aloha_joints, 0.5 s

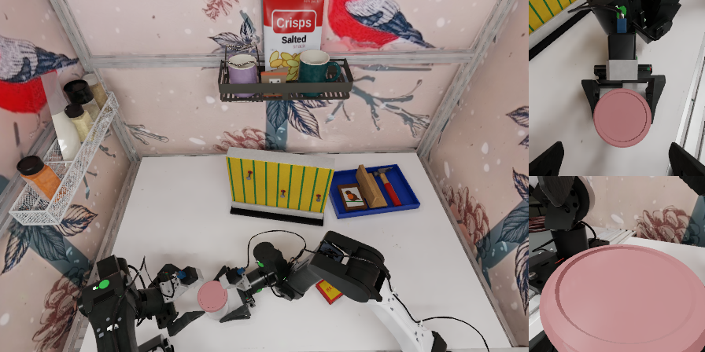R joints 57 138 65 56 -58 -15, 156 193 45, -43 89 -14, 90 44 -1, 95. L joints 29 47 35 -78 48 94, 142 237 146, 36 -65 -67, -90 -44 -6, 95. Camera -121 64 888, 65 0 -76, -2 -100 -1
[0.500, 0.816, 0.611, -1.357, 0.839, 1.642, 0.99, 0.992, 2.411, 1.129, 0.984, -1.016, -0.253, 1.00]

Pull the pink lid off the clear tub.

[0.502, 0.820, 0.605, -1.396, 0.860, 1.646, 1.00, 0.996, 2.418, 1.130, 0.988, -1.002, -0.251, 1.00]
